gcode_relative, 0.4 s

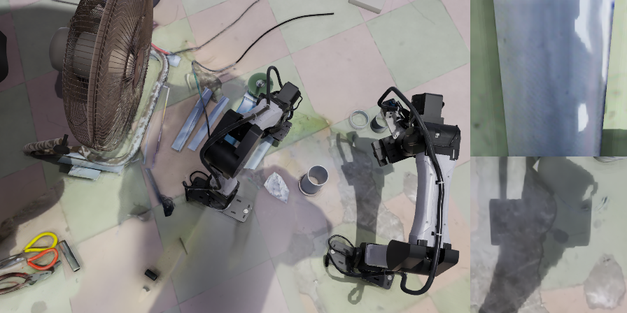R 278 -147 255, 23 6 -97, 69 -71 12, 91. L 274 171 15, 11 -5 -99, -14 -99 3, 37. Camera -189 85 1258, 26 12 -96, 42 -91 0

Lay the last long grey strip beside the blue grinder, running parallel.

T1 G91 G1 X0.2 Y0.2 Z0.5 A0.1 B-0.1 C0.0 S91.8
T2 G91 G1 X0.4 Y0.0 Z-0.3 A0.2 B0.1 C-0.1 S30.5
